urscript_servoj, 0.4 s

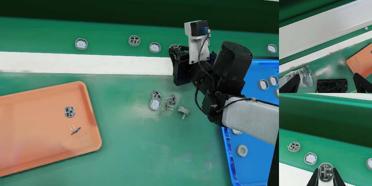R joints 11 109 45 26 -20 -15, 437 -169 35, 68 48 -56, 58 -82 0, 26. L joints 22 62 90 -92 11 20, 189 353 302, 47 -1 -88, 0 -100 1, 94. Camera 0 1 705, 40 -15 -90, 25 -93 26
servoj([0.1837, 1.8997, 0.7920, 0.4615, -0.3480, -0.2569]) # right
rq_move(186) # right
servoj([0.3854, 1.0871, 1.5729, -1.6036, 0.1874, 0.3424]) # left
rq_move(1) # left

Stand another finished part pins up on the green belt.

servoj([0.1920, 2.0365, 0.8869, 0.4886, -0.3296, -0.2539]) # right
rq_move(215) # right
rq_move(0) # left
